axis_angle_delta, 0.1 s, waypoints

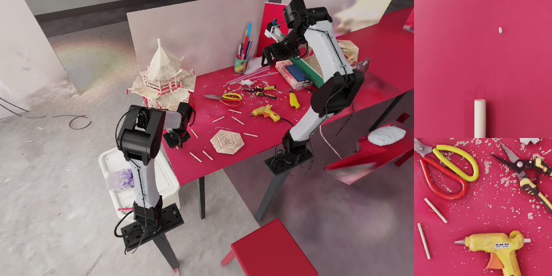R 281 -354 317, 50 1 -87, 1 -100 -1, 95. L 304 100 19, 38 6 -92, 12 -99 -2, 29. Camera -323 254 836, 56 -28 -78, -46 -89 0

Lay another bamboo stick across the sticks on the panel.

right position: 0.0 0.0 0.0
left position: -0.4 0.2 -0.7; rotation: -0.40 0.91 -0.07 1.7; gripper: 3.0
